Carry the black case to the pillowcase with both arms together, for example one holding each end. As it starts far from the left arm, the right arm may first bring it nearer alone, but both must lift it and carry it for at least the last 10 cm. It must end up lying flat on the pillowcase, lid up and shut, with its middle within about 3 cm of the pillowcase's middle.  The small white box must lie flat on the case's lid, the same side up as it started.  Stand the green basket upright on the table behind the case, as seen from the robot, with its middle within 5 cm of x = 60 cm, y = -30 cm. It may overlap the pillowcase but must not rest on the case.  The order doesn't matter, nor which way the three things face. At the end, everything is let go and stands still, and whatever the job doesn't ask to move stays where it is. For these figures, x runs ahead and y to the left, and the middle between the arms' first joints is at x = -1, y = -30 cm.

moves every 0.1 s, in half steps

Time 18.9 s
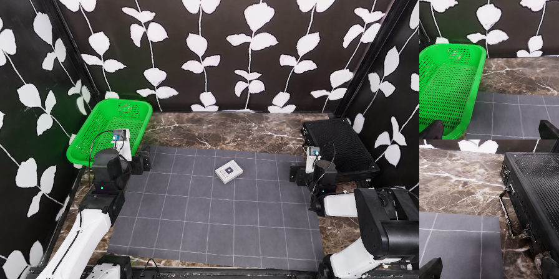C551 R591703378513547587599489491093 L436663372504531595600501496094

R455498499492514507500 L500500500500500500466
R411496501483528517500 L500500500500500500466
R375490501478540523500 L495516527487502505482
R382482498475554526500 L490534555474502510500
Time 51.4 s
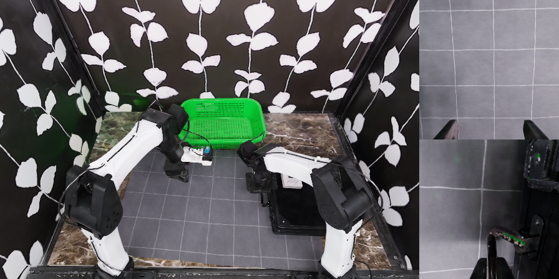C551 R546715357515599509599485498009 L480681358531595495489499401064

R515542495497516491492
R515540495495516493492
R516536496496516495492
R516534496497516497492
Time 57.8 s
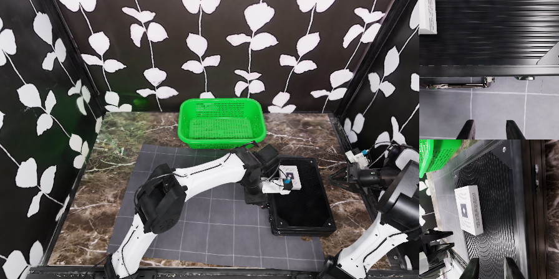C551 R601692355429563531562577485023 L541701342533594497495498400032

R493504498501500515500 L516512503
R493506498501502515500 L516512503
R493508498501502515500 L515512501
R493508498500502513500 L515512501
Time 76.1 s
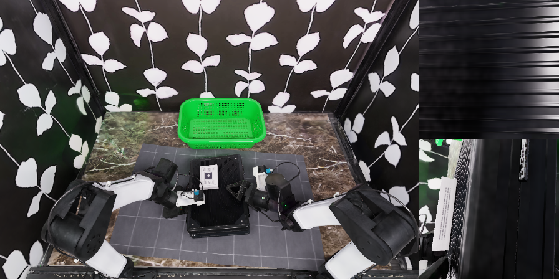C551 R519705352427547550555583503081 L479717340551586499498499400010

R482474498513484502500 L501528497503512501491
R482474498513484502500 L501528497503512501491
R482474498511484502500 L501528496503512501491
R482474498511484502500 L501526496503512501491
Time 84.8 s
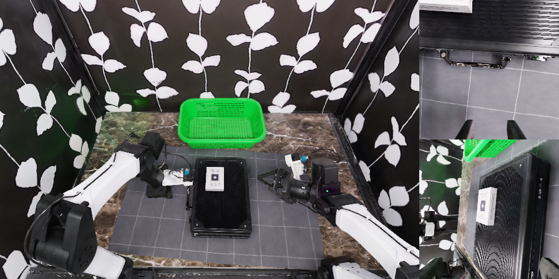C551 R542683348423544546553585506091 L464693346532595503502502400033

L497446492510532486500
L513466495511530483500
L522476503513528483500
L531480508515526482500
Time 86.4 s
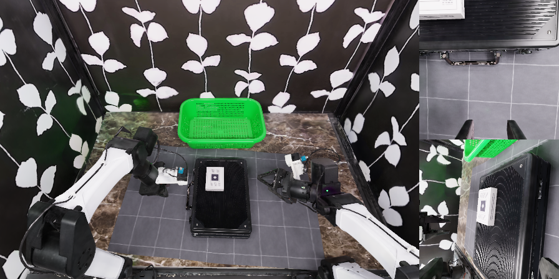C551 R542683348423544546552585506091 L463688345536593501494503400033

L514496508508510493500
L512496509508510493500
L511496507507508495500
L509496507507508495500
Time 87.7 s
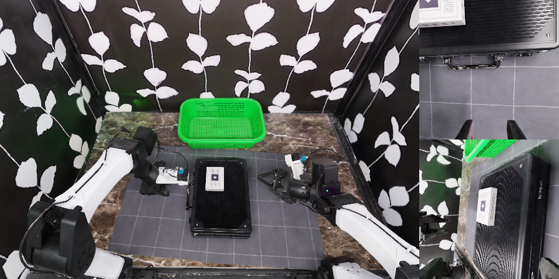C551 R542683348423544546552585506091 L464687345538592501491505401033

L503498503
hold
hold
hold
hold
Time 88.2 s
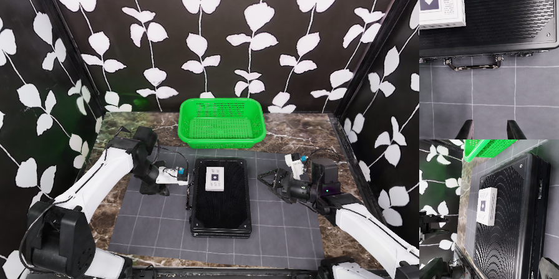C551 R542683348423544546552585506091 L464687346538592501490506401033

hold
hold
hold
hold
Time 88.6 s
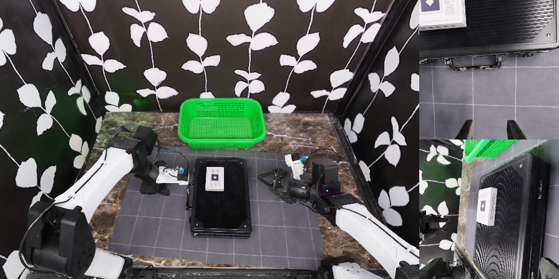C551 R542683348423544546552585506091 L464687346538592502490506401033

done
